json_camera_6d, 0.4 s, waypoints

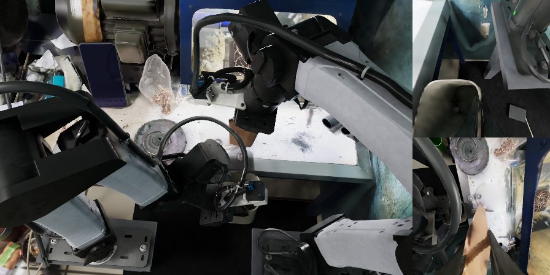R 73 -36 605, -16 28 95, 20 -93 31, 22. L 77 158 686, 72 43 54, -11 84 -53, 4. Camera 680, 0 -46 -89
{"right": {"position": [0.073, -0.036, 0.605], "rotation": [-0.966, -0.240, -0.096, 0.201, -0.930, 0.306], "gripper": 0.022}, "left": {"position": [0.077, 0.158, 0.686], "rotation": [0.680, -0.320, -0.659, -0.113, 0.843, -0.526], "gripper": 0.004}}

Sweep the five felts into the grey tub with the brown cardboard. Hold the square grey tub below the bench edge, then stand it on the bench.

{"right": {"position": [0.075, -0.035, 0.618], "rotation": [-0.969, -0.238, -0.060, 0.208, -0.928, 0.310], "gripper": 0.000}, "left": {"position": [0.074, 0.159, 0.690], "rotation": [0.690, -0.326, -0.646, -0.098, 0.842, -0.530], "gripper": 0.000}}
